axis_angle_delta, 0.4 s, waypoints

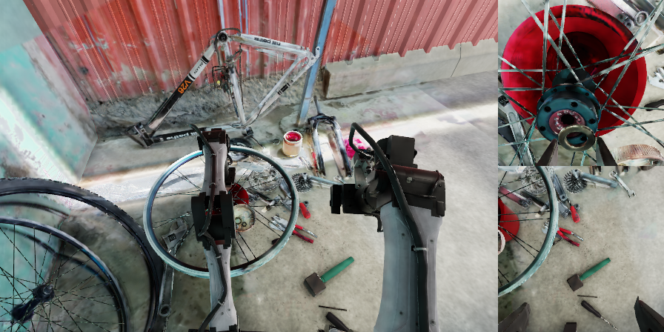R 279 -180 423, 48 0 -87, -3 -100 -1, 92. L 471 186 225, 4 2 -100, 2 -100 -2, 31. Camera -64 49 924, 68 4 -73, 3 -100 -3

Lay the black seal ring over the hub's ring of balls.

right position: 0.0 0.0 0.0; rotation: 0.60 -0.75 -0.27 0.1
left position: 0.6 0.4 0.3; rotation: -0.23 -0.56 0.80 3.1; gripper: 2.9
